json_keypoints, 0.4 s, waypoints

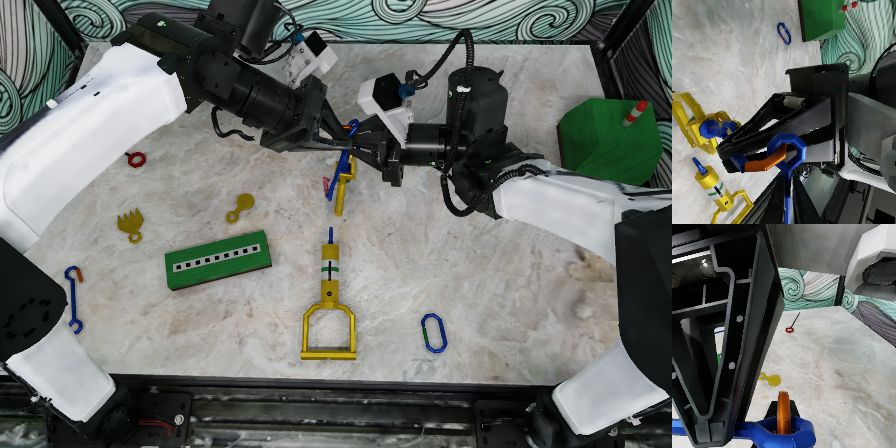R 363 -10 196, 16 97 -18, 99 -16 -2, 6. L 336 -8 230, -2 -77 -64, -24 -61 75, 6. Camera -2 -18 698, 42 3 -91, 2 -100 -2
{"right": {"points": [343.5, -126.5, 217.4, 349.9, -7.8, 196.5, 375.2, -12.0, 196.1]}, "left": {"points": [338.1, 84.5, 306.5, 332.7, -16.0, 239.9, 338.8, -0.2, 220.5]}}

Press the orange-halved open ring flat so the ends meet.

{"right": {"points": [343.9, -127.1, 217.6, 353.6, -8.9, 196.7, 373.3, -12.3, 196.4]}, "left": {"points": [338.7, 84.3, 307.1, 333.4, -14.5, 238.6, 338.3, -2.3, 223.5]}}
